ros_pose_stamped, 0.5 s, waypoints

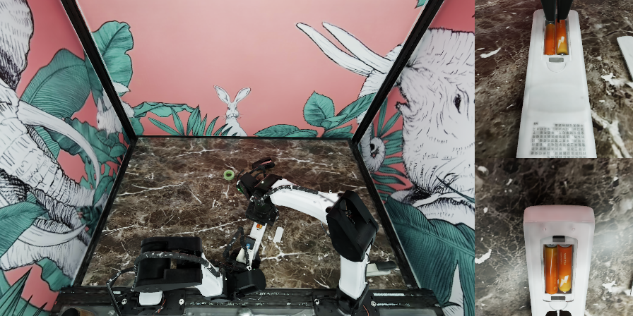R 255 -44 63, 5 -1 -100, -39 -92 -1, 0. L 162 -7 15, 80 -34 -50, -38 -93 2, 48. Camera -128 47 889, 64 0 -77, 1 -100 1
right_pose: {position: {x: 0.2552, y: -0.0435, z: 0.0632}, orientation: {x: -0.980, y: 0.199, z: -0.023, w: 0.001}}
right_gripper: {position: 0.0000}
left_pose: {position: {x: 0.1617, y: -0.0068, z: 0.0149}, orientation: {x: 0.850, y: -0.163, z: 0.491, w: 0.104}}
left_gripper: {position: 0.0485}

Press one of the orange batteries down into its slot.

right_pose: {position: {x: 0.2543, y: -0.0401, z: 0.0320}, orientation: {x: -0.981, y: 0.194, z: -0.020, w: -0.004}}
left_pose: {position: {x: 0.1619, y: -0.0067, z: 0.0149}, orientation: {x: 0.850, y: -0.163, z: 0.491, w: 0.104}}
left_gripper: {position: 0.0336}
